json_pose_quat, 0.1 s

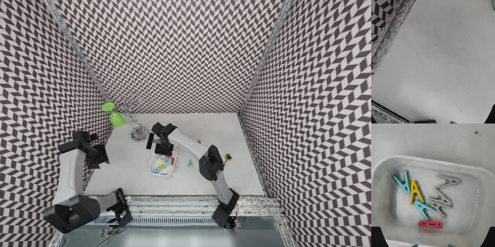R 270 28 132, 2 30 -95, 100 -3 1, 40. L 175 388 177, 26 15 -96, 50 -87 0, 49. Camera -113 -88 881, 64 2 -77, 0 -100 -2
{"right": {"position": [0.270, 0.028, 0.132], "rotation": [0.103, -0.711, -0.687, -0.112], "gripper": 0.040}, "left": {"position": [0.175, 0.388, 0.177], "rotation": [0.038, -0.956, -0.254, -0.144], "gripper": 0.049}}

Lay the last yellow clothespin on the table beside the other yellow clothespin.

{"right": {"position": [0.247, 0.054, 0.116], "rotation": [0.132, -0.634, -0.754, -0.109]}, "left": {"gripper": 0.048}}
